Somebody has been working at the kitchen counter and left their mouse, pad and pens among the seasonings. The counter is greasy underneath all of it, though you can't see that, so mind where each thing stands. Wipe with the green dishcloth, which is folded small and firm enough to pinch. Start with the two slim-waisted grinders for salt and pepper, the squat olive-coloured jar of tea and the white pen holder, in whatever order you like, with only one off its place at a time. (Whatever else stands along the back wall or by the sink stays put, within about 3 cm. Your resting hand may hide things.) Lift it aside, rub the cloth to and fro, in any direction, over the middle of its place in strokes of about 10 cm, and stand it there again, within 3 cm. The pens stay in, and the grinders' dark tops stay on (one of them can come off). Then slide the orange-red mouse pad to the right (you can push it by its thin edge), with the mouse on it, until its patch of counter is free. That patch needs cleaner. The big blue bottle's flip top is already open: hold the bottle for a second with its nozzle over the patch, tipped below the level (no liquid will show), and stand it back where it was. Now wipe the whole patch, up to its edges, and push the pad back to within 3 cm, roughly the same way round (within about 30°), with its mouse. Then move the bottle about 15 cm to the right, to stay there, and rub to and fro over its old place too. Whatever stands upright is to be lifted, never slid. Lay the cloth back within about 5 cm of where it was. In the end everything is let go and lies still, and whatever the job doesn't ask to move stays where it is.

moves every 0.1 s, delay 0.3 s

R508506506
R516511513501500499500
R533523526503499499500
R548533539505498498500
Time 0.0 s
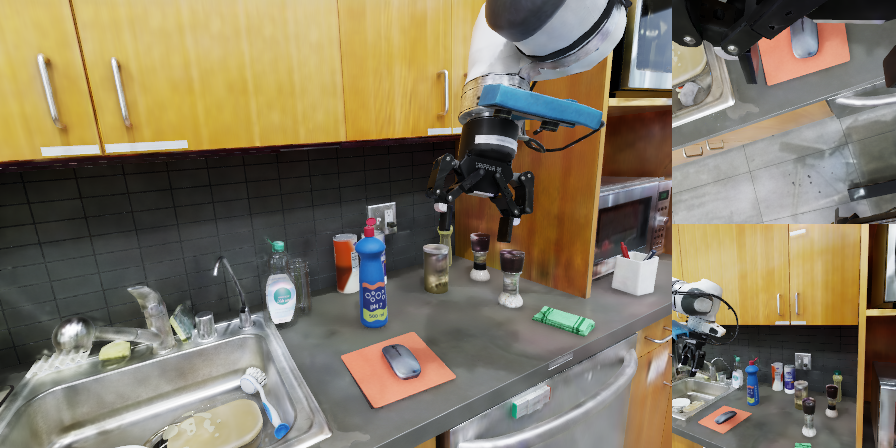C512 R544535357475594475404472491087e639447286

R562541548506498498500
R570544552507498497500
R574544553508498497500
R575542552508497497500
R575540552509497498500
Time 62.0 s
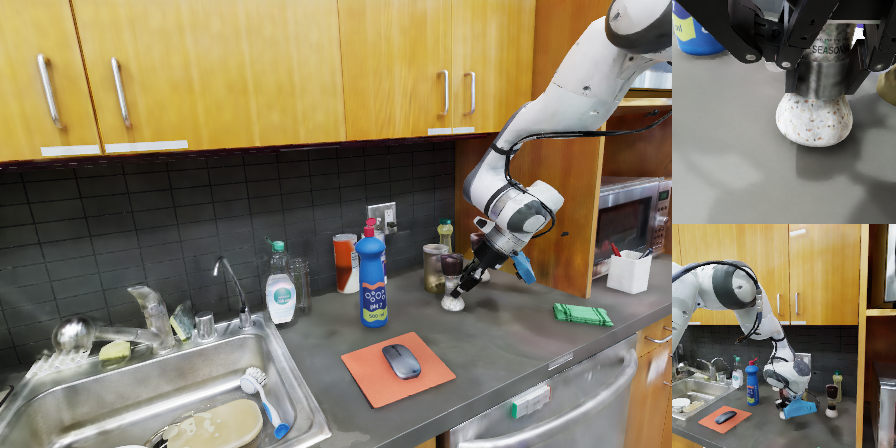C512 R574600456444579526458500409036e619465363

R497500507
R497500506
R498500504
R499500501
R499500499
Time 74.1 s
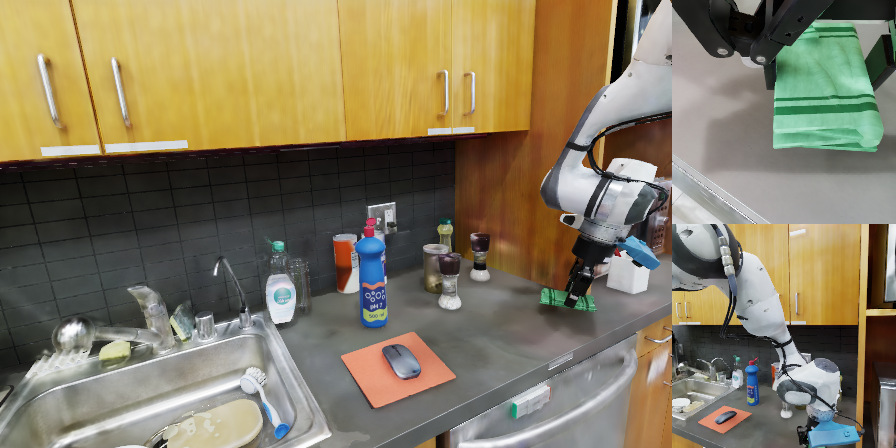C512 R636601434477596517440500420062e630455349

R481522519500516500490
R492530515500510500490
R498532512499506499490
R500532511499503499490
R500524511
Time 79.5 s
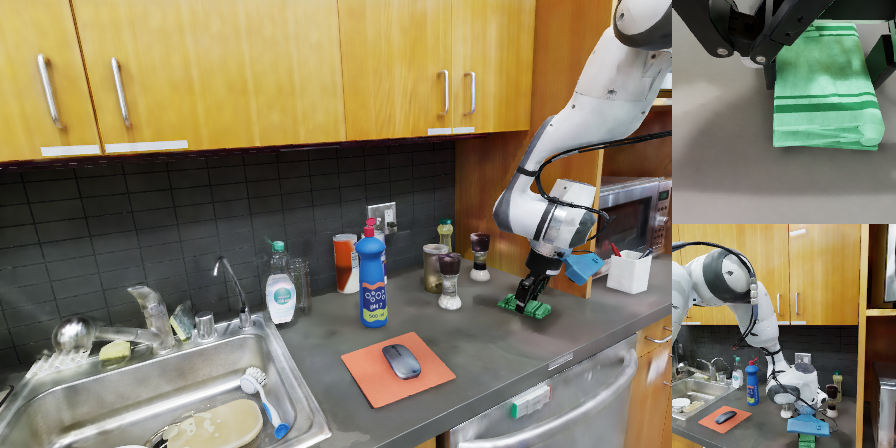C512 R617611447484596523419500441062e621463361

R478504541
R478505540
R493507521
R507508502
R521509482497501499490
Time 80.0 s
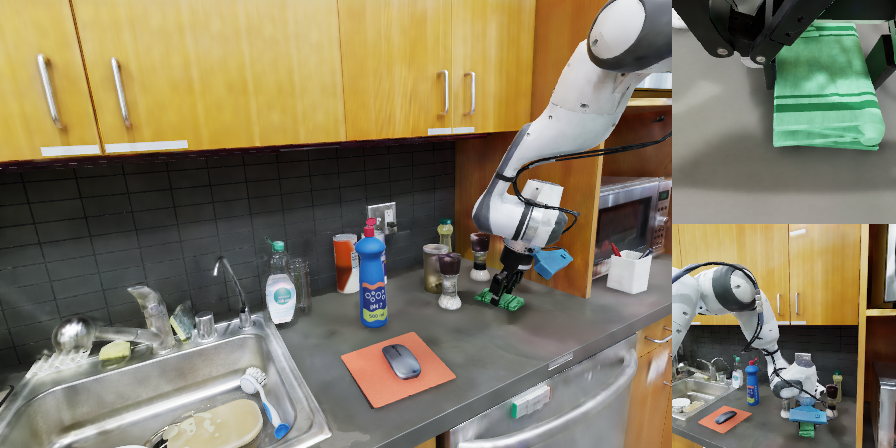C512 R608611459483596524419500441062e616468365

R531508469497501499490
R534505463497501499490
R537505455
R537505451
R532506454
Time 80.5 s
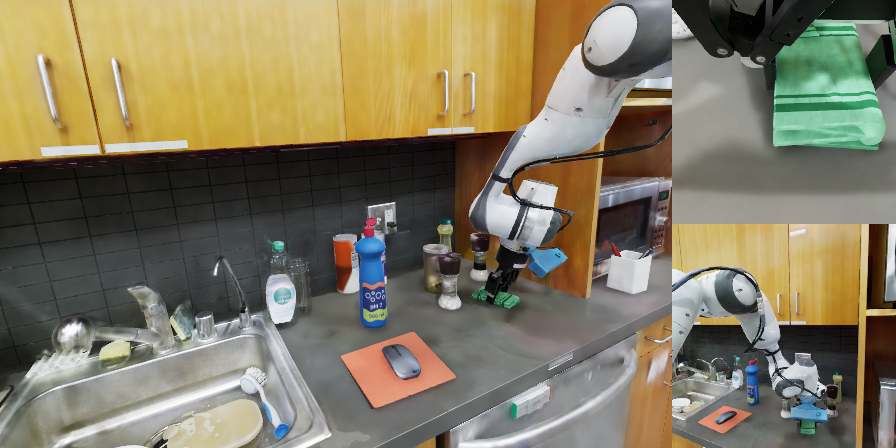C512 R608611461483595524419500441062e616469366

R531506454
R530504454
R515504474
R500505493
R485504513
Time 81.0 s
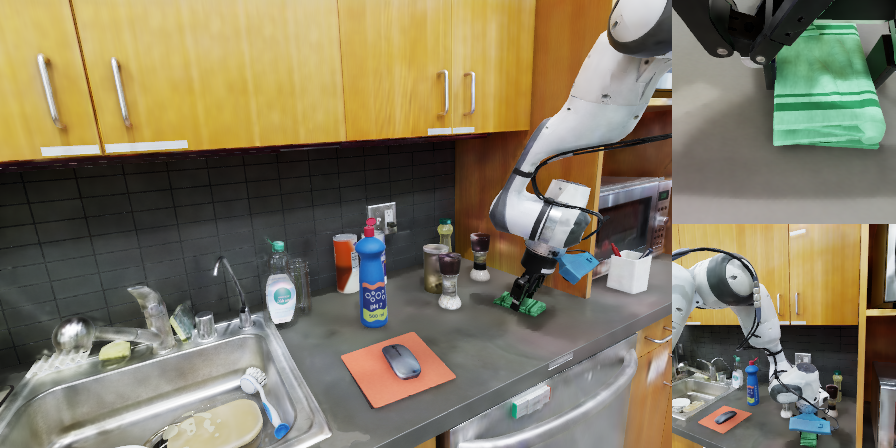C512 R618611449483596524419500442062e622464362

R475504527
R472503532
R471503540
R472501543
R477499541
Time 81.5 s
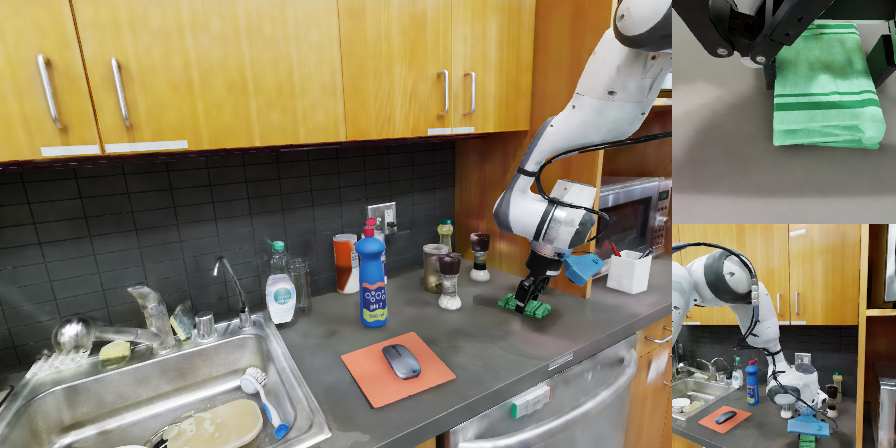C512 R617611448483596523419500441062e622464362

R478501541
R478502541
R493504522
R507504502
R522505482
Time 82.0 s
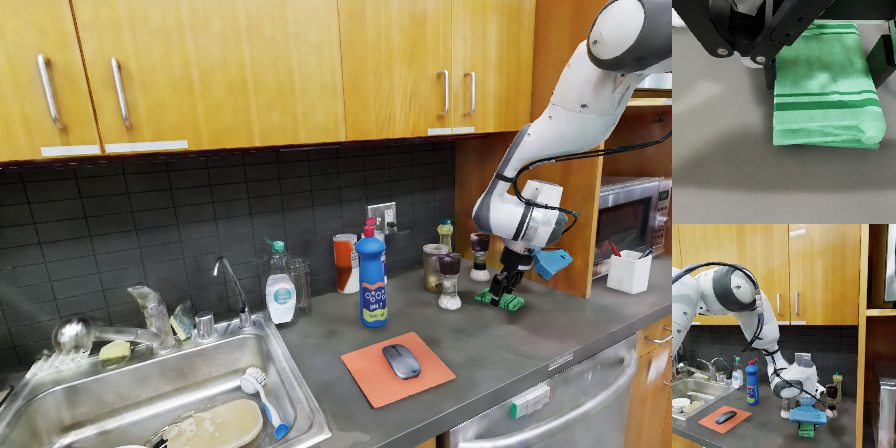C512 R607611460483596523419500441062e616468366

R531505469
R534505464
R536503457e525483487
R541502450e528479484
R539499450e526479482
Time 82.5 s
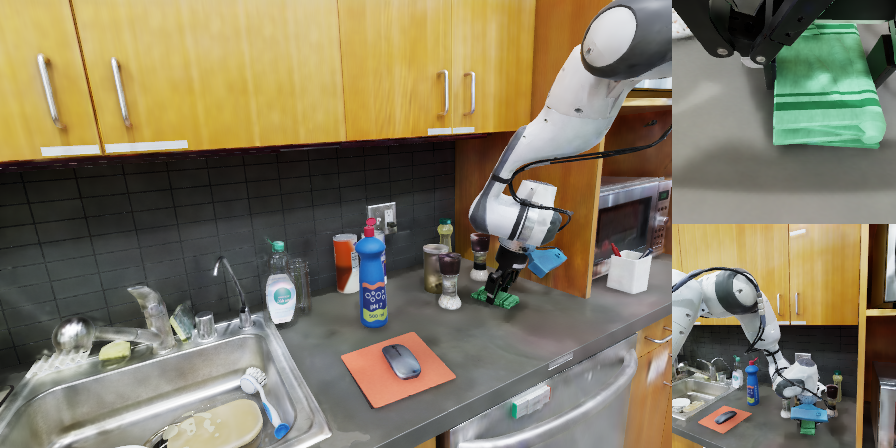C512 R607611462483596524419500441062e616469366

R540497447
R531497458
R520499469
R513499475e509490490
R514499473
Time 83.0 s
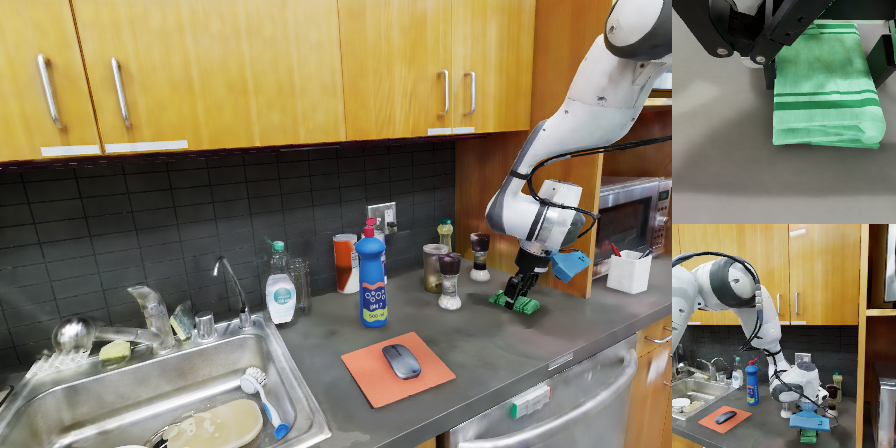C512 R616611452483596523419500442062e621465363

R514500476
R512501481
R511502484
R510500485
R510499486
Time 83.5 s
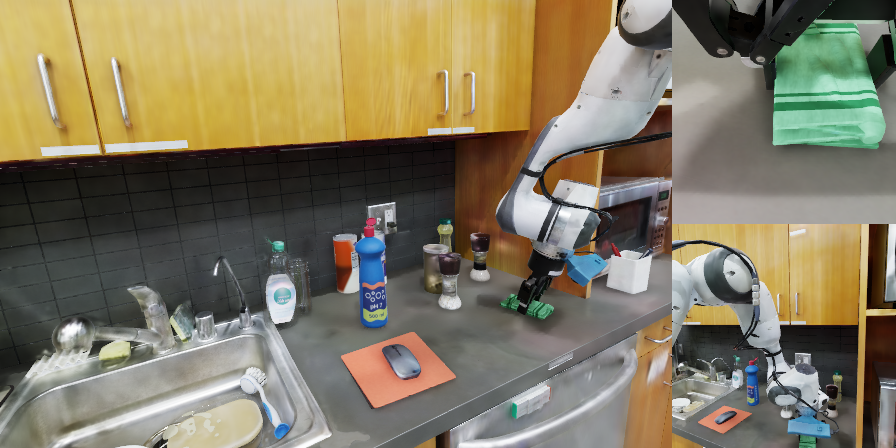C512 R620611445484596523419500441062e624463361

R508499488
R507499490
R505499493
R505500494
R500500500500500500490
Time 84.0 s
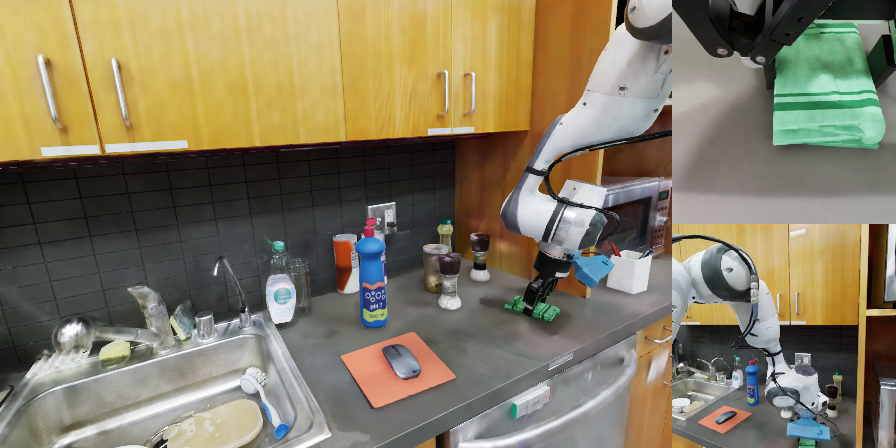C512 R622611443484596523419500441062e625462360

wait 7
R500492500
R500484500
R497477499
R494470498
R478471492500498500490
R463474486499497501490
R441480478499495501490
R427484473499494501490
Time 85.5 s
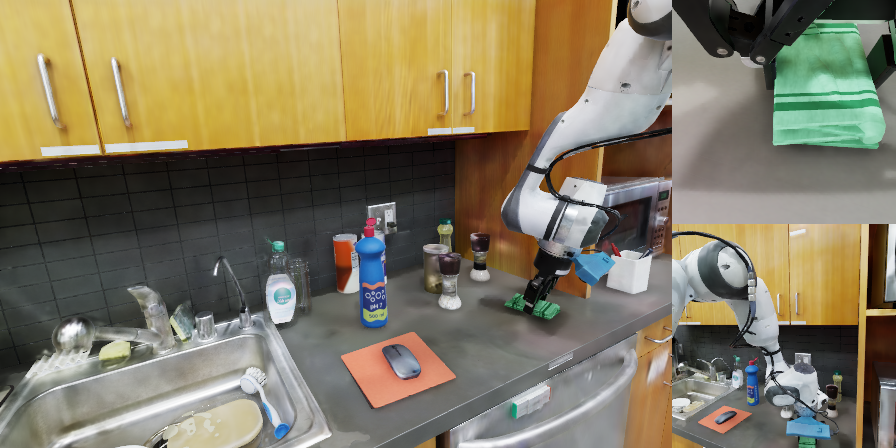C512 R621609443484596523420501441062e624461358

R417486470499494500490
R414487470500494500490
R417487472501494499490
R422487474501494499490
R437489480501496499490
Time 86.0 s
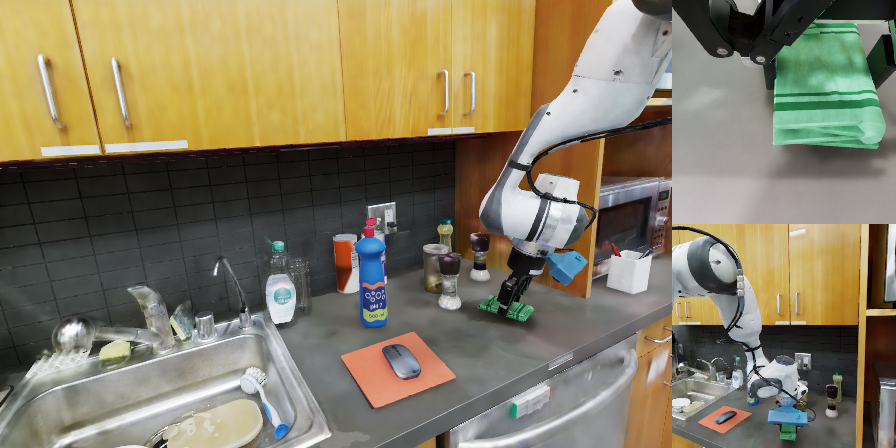C512 R597606435481596520425499434062e617458353

R452492485501497499490
R474501494
R490510500
R499516505
R501518507
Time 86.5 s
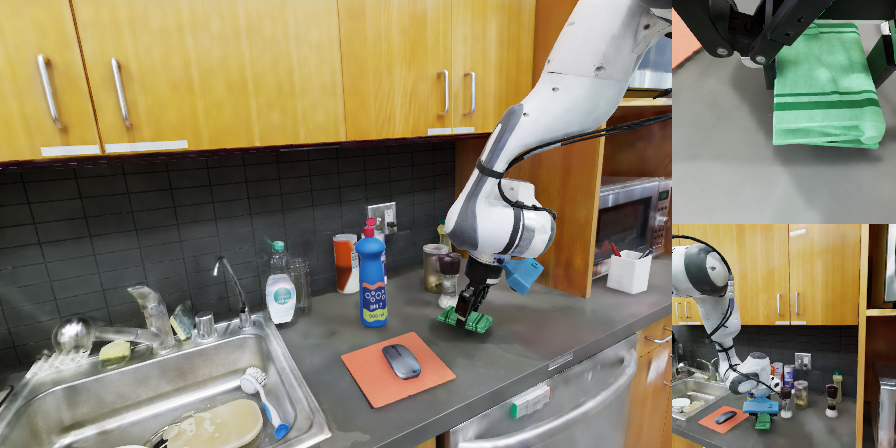C512 R569605425480596518431498428062e608457349

R499512508
R497505509
R496499511
R496497510
R496497510
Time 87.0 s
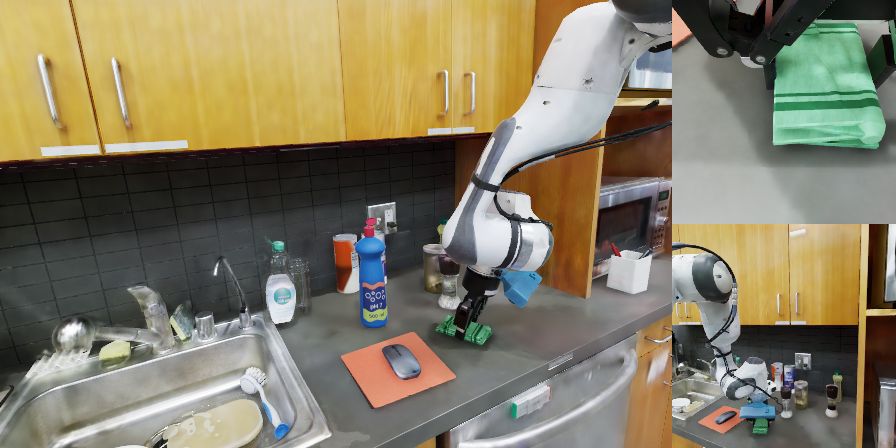C512 R569611423482597518431500428062e605460352

R496497510
R496498508
R497498506
R499499503
hold
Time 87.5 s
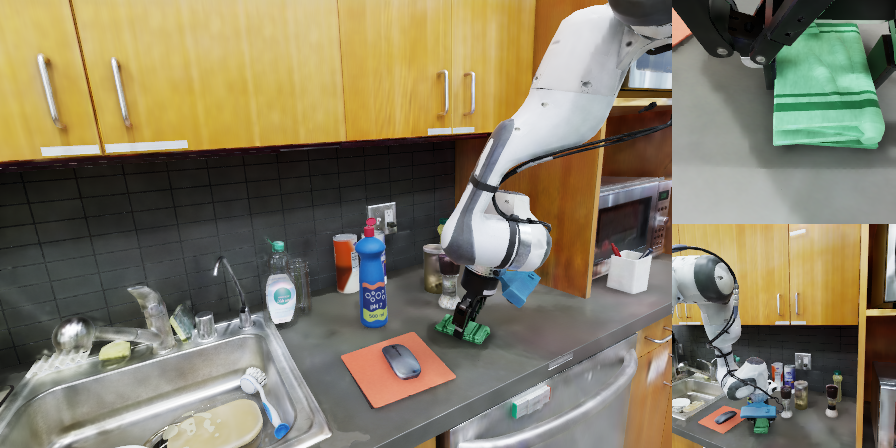C512 R568611425481596518430500428062e605460353

hold
hold
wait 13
R500500498500500500525
R500500499500500500525
R500500499500500500525
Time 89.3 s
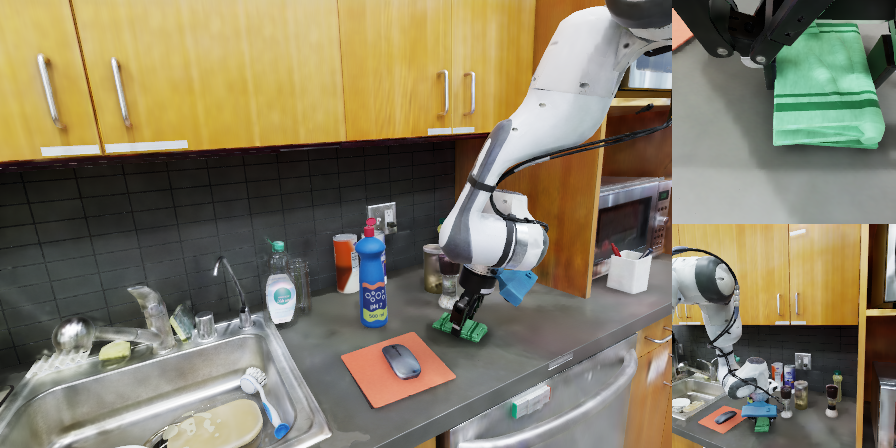C512 R568611426481596519430500429062e605461353

R500499499500500500518
R500499499500500500509
hold
hold
hold
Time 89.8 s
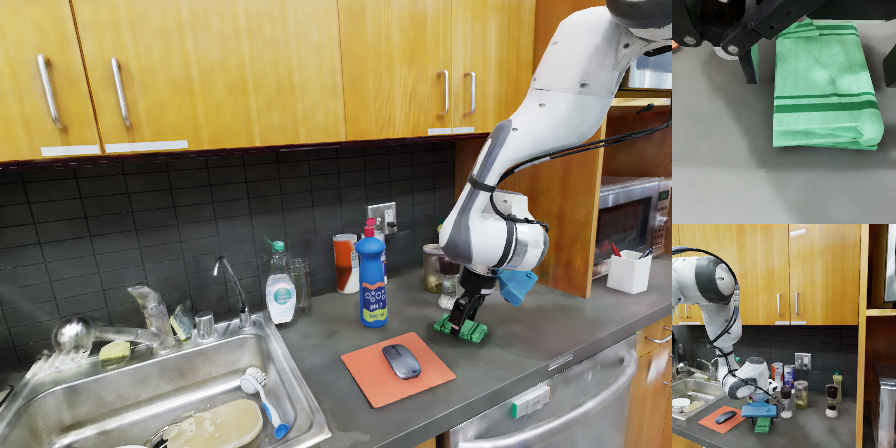C512 R568611426481596519430500429087e605461353

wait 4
R500492500
R500484500
R500475501501502501500
R499467502501504501500
R499467510502514502500
R498469517503522504500
R499476526504531504500
R501483533505536504500
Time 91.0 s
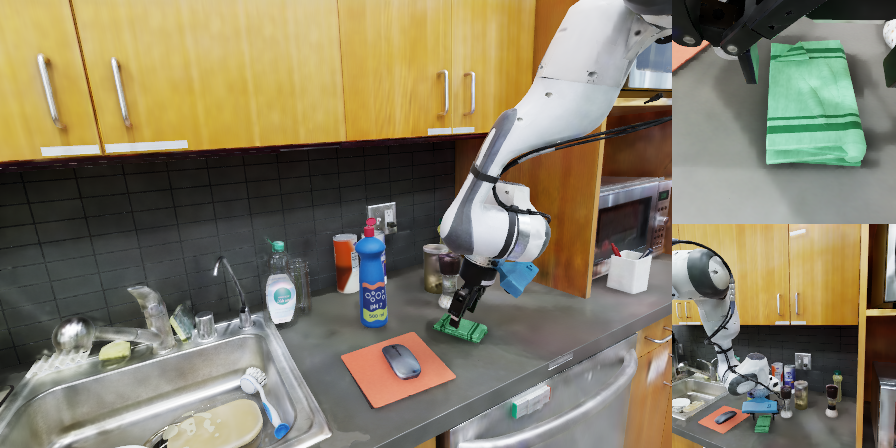C512 R568606428480596521429501429087e606458350

R503486537510539504500
R503488540515540504500
R505487530521536504500
R508485520525533503500
R509487509524525501500
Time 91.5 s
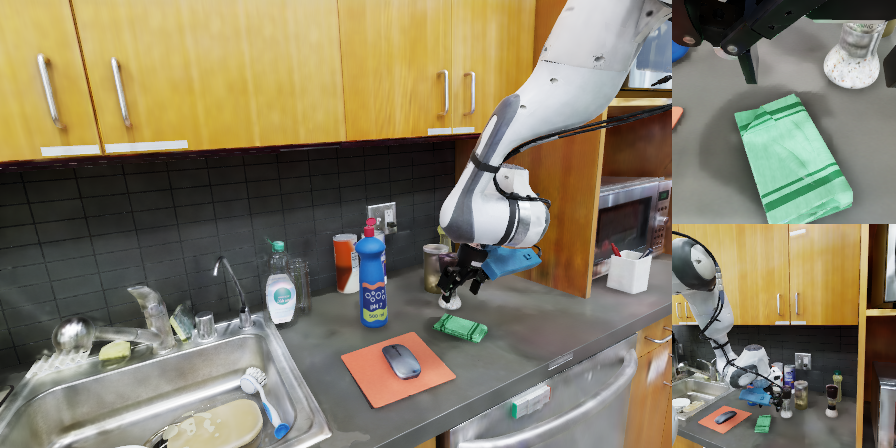C512 R570595437485593534407498464087e602456342

R509487502521519500500
R506490503514511499500
R504493506509506499500
R502494509506503500500
R501494510505502500500
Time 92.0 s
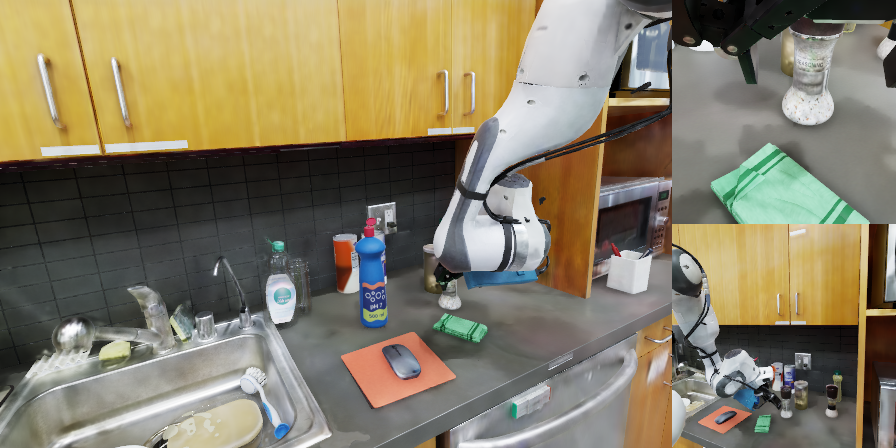C512 R573590440497583556400499496087e590459337

R500495509504502500500e492505498
R499496508504501500500
R497498506503500499500
R495500504
R496501502
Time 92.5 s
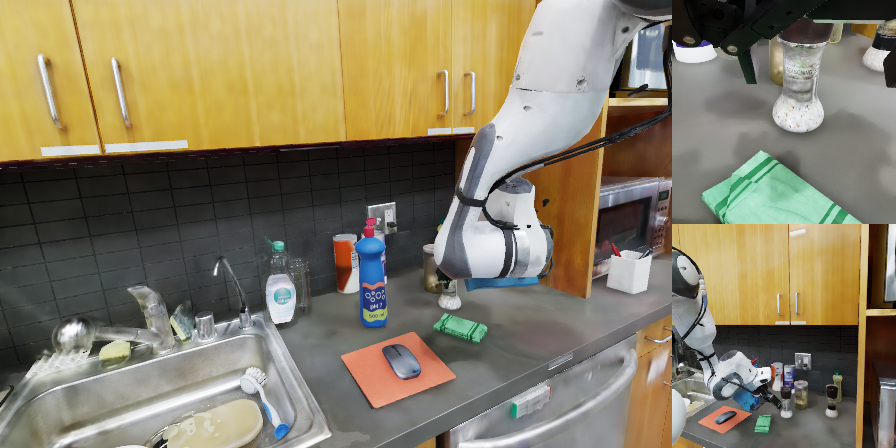C512 R574588440501579561400500502087e588460336

R497500502
R498500503
R499499503
R500499502
hold
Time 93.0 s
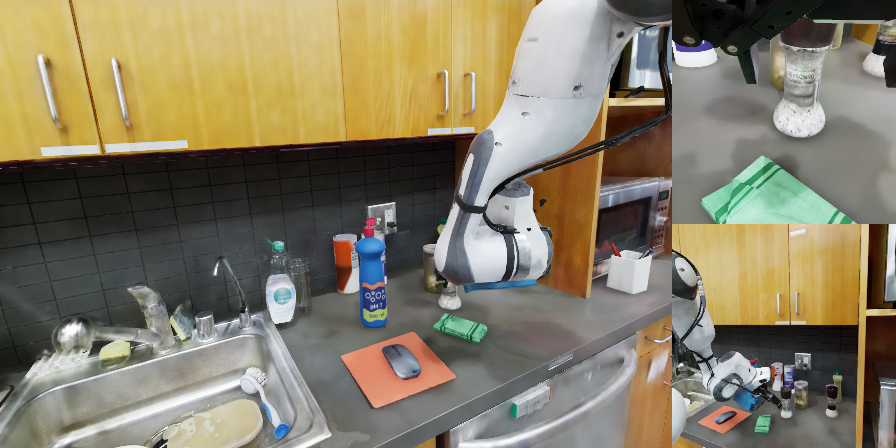C512 R574588441501578563400501501087e586461335

hold
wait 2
R498505504
R497509510
R497518522
R497526533
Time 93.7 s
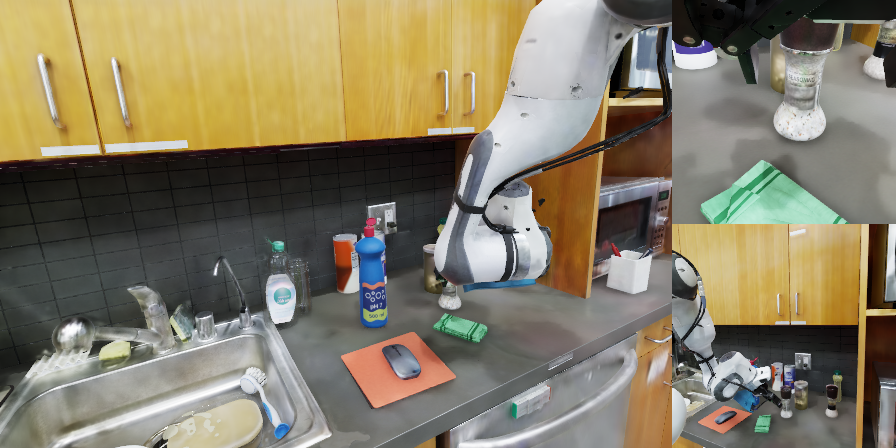C512 R574588442501578563400501501087e585461336

R498532540
R499534543
R498531536
R497526528
R495518516
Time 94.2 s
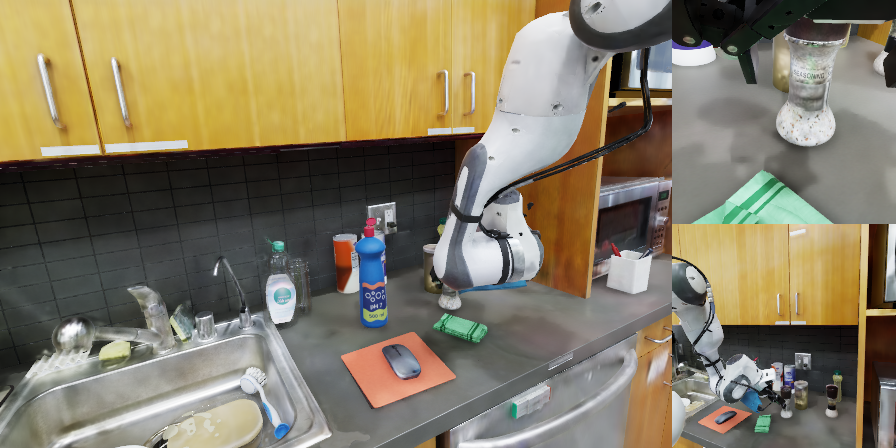C512 R573593450501578563400501500087e584466343

R494512508
R494507502
R495505500
R496504499
R497504499
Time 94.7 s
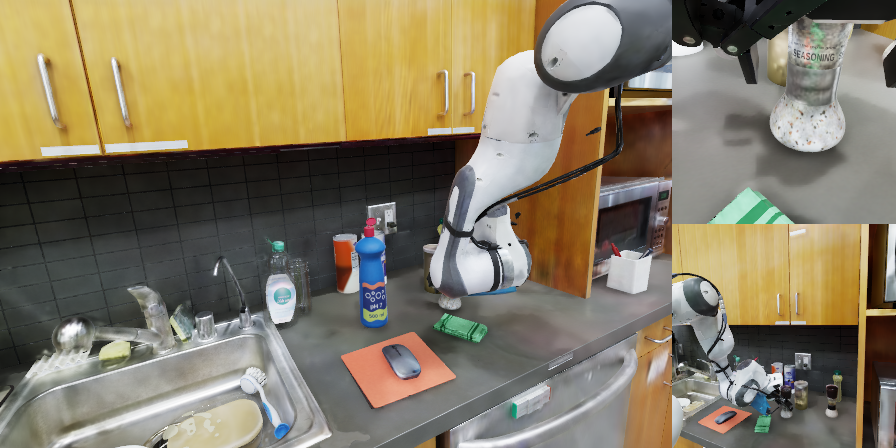C512 R574599459502577563400502501087e582473351

R498504499
R500503499
R500502500
hold
hold
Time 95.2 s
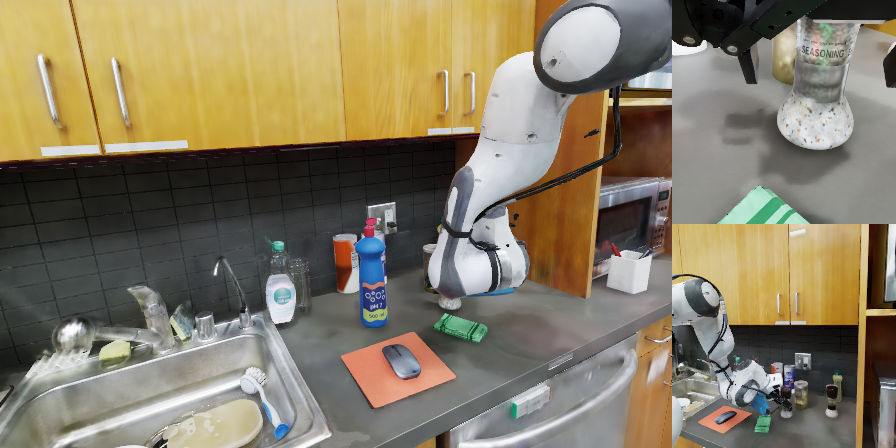C512 R573600459501578563400501501087e582473351

hold
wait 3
R500500499500500500460
R500500500500500500460
R500500500500500500460
R500500500500500500460
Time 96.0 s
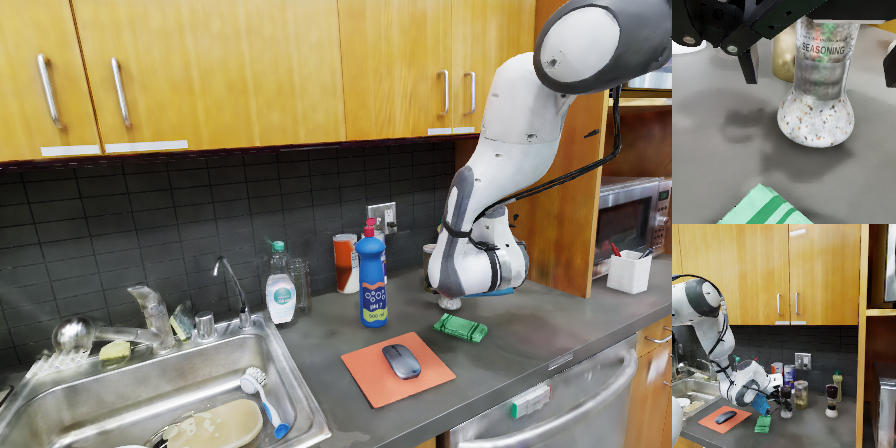C512 R573600459501578563400500501086e582473352

R500500500500500500460
R500500500500500500460
R500500500500500500460
R500500499500500500463
R500500499500500500463
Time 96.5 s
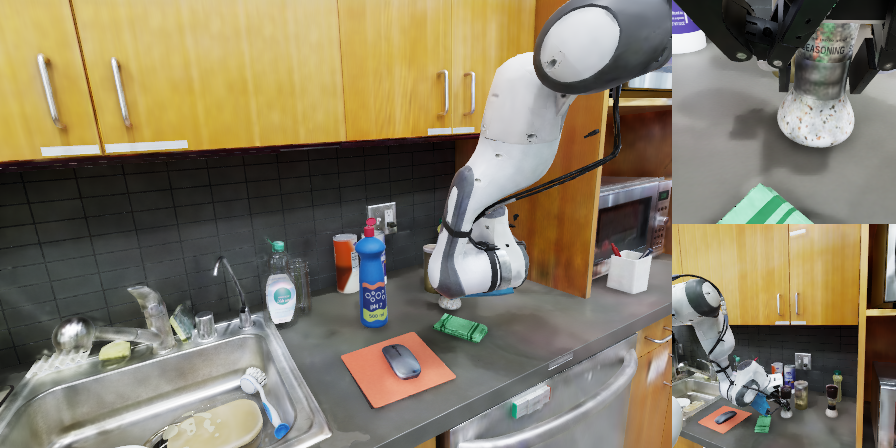C512 R573600459501578563400500501041e582473352

R500500499500500500463
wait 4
R500494500
R500488500
R501480499
R502472499
R511470499501503501490
R520471498501505501490
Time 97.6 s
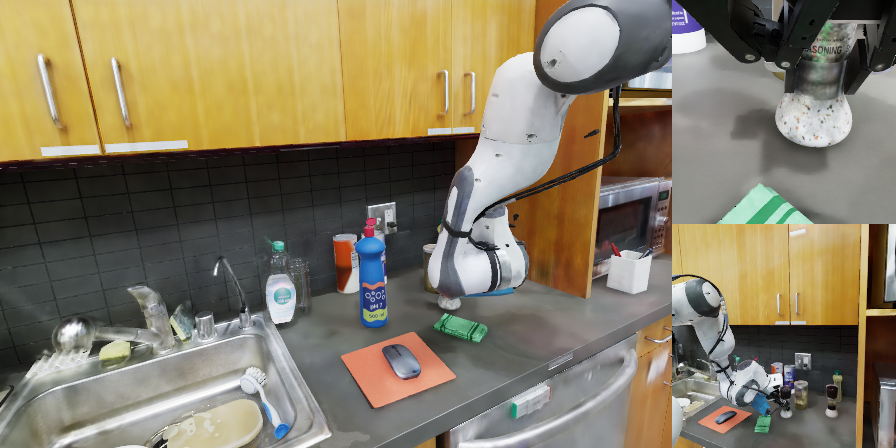C512 R573600459501578562400500501037e582473351

R537477494501509501490
R551481492500512500490
R564484490500515500490
R571485490501517501490
R571485489501517501490
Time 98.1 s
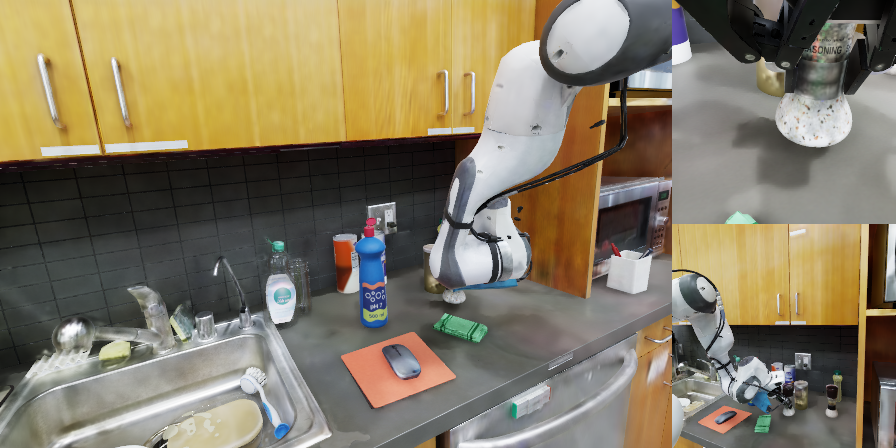C512 R578596459505578562400500507037e583471349

R569485490501517502490
R558485492502515502490
R548486494502513503490
R531492496503509503490
R519497497503506502490
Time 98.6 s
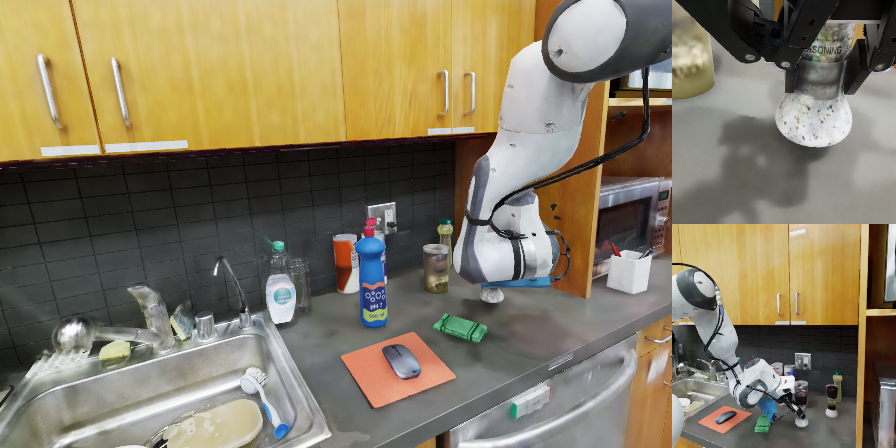C512 R603597456518579559404503526037e585469350

R509500499503503502490
R504501501504501502490
R502501503505501501490
R503502504505501500490e502505508
R504501503504500500490
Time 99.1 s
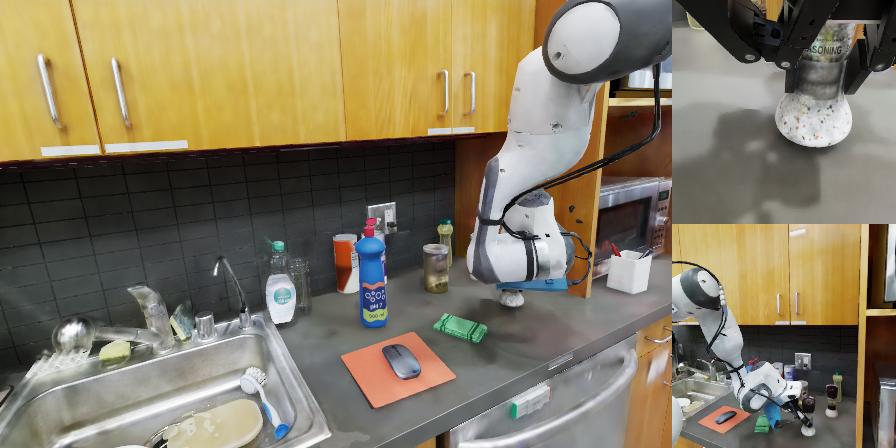C512 R613600453522580555406502535037e588469352

R503501503
R504500501e499502502
R504500500
R504500499
R504500498
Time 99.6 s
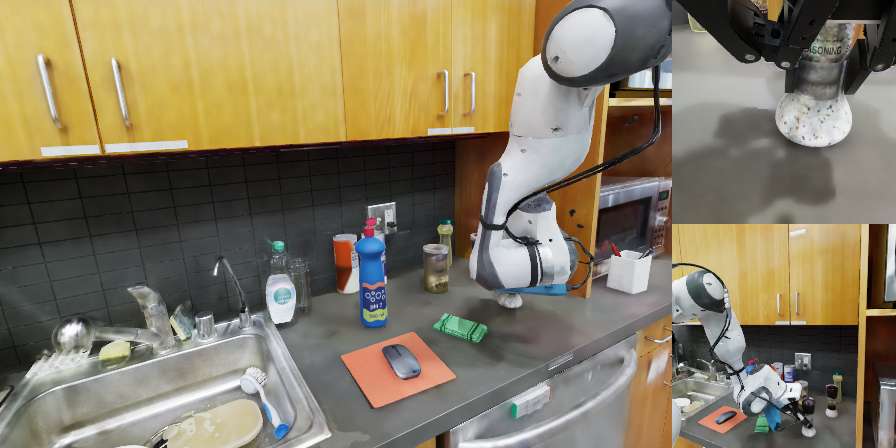C512 R613600454522579558406500535037e590470355

R504500498
R504500498
R504500498
R503500499
R502500499
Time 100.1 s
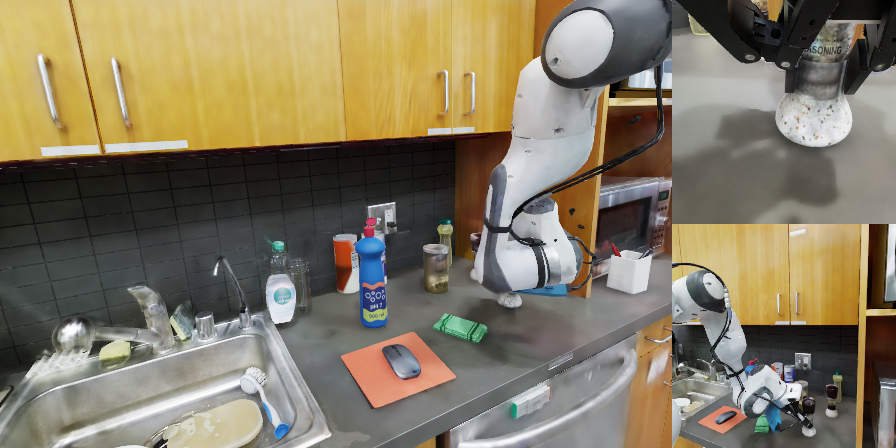C512 R613600455521578559406499535037e590470355

hold
hold
hold
hold
hold
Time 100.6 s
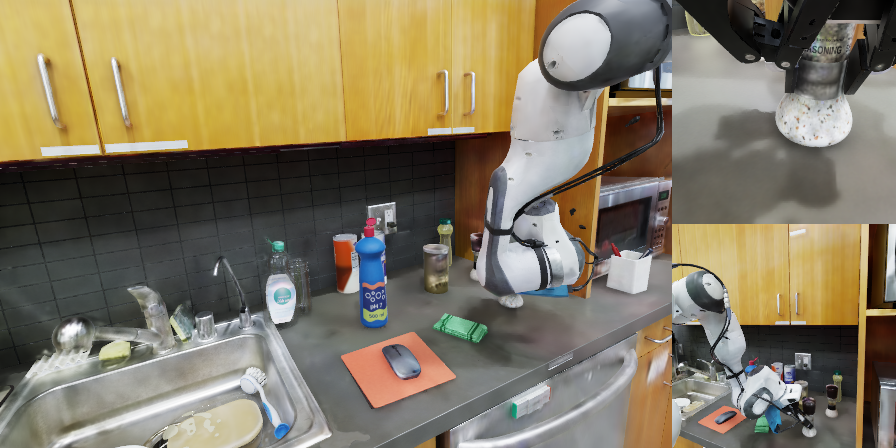C512 R614600455522578559407499535037e589471355

hold
R499500500499500500540
R499500500499500500540
R499500500499500500540
R498499501500500500540
R497498502500500500532
R497497502500500501523
R498498502500500501514
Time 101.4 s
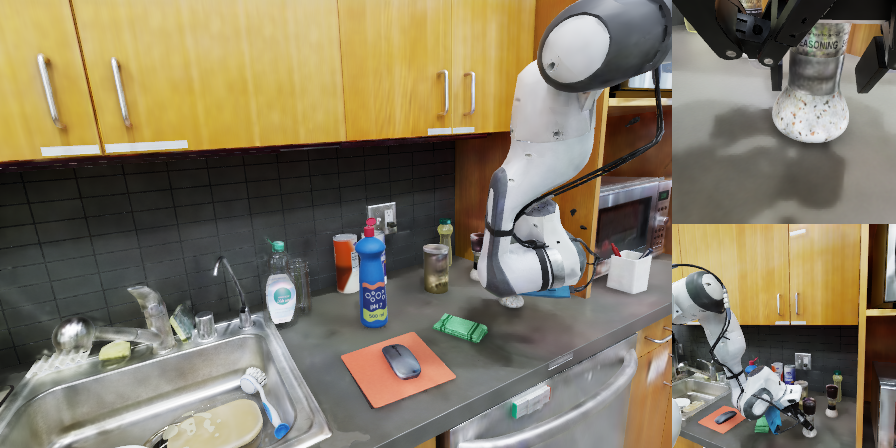C512 R615601454523578558407500536059e588471355

R499498502500501501505
R499498502
R499498502
R499498501
hold
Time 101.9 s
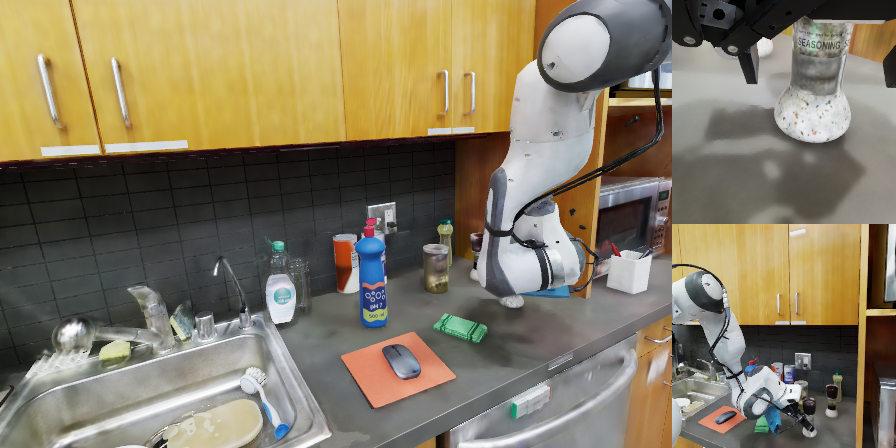C512 R614601454522578558406501535087e588471354

hold
hold
hold
R496494492
R494488485
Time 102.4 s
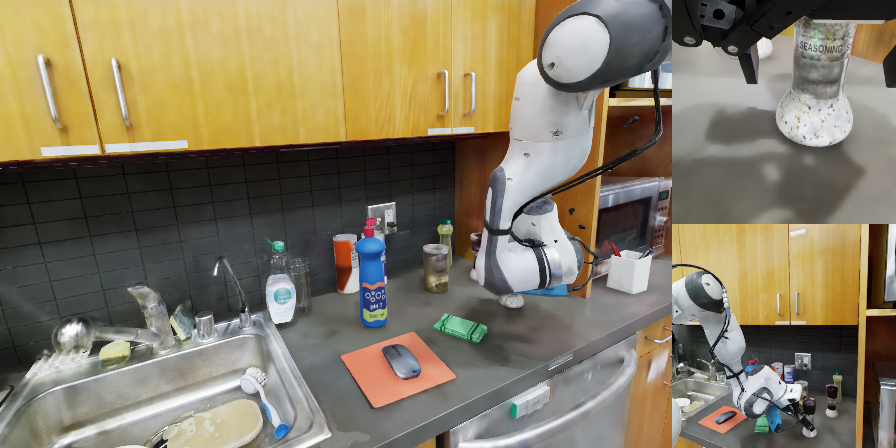C512 R614601455523578558407500536087e588471354

R491480473
R489474462
R492474462497496500500
R495476466495494501500
R507481482489489502500
